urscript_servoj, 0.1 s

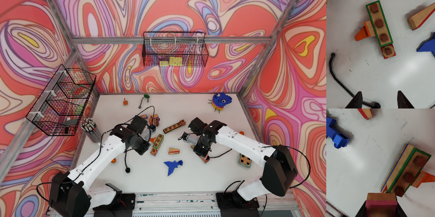R joints 39 88 66 -65 1 -19, 215 -133 106, 4 3 -100, 84 -54 2, 31. L joints -29 72 59 -58 3 13, 231 164 146, 24 -21 -95, -68 -73 -1, 45. Camera -116 69 891, 63 -1 -78, -1 -100 0
servoj([0.6727, 1.5409, 1.1540, -1.1289, 0.0110, -0.3247]) # right
rq_move(170) # right
servoj([-0.5121, 1.2613, 1.0282, -1.0099, 0.0599, 0.2348]) # left
rq_move(130) # left

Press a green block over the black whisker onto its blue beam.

servoj([0.5388, 1.5750, 1.2289, -1.2199, 0.0085, -0.0824]) # right
rq_move(255) # right
rq_move(128) # left
